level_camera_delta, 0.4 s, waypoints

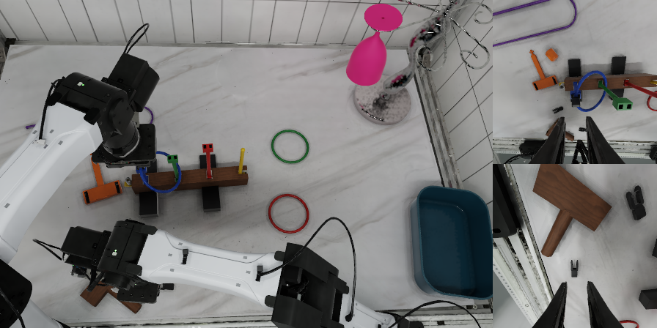R -140 780 120, -5 100 0, 6 0 100, 28. L -168 674 323, -2 99 16, 100 0 8, 27. Camera 849, 6 90 42, 100 -6 0

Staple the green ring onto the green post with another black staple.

R511503497500501494501 L500500500500500500501
